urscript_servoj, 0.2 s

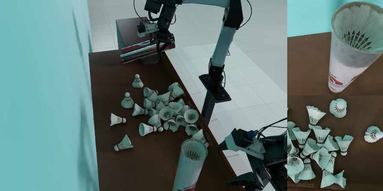R joints -24 87 89 -76 -7 -30, 295 -342 364, 30 -1 -96, 11 -99 4, 81. L joints 32 56 50 -40 36 27, 280 287 365, 79 -21 -58, -21 -98 7, 92. Camera 552 524 875, -17 -72 -68, -97 23 0
servoj([-0.4254, 1.5172, 1.5546, -1.3277, -0.1154, -0.5216]) # right
rq_move(31) # right
servoj([0.5539, 0.9804, 0.8691, -0.6957, 0.6320, 0.4716]) # left
rq_move(0) # left

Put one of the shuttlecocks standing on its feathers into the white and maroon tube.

servoj([-0.4735, 1.6147, 1.5337, -1.2826, -0.1014, -0.6645]) # right
rq_move(49) # right
servoj([0.6672, 0.9851, 0.6217, -0.4028, 0.9460, 0.5837]) # left
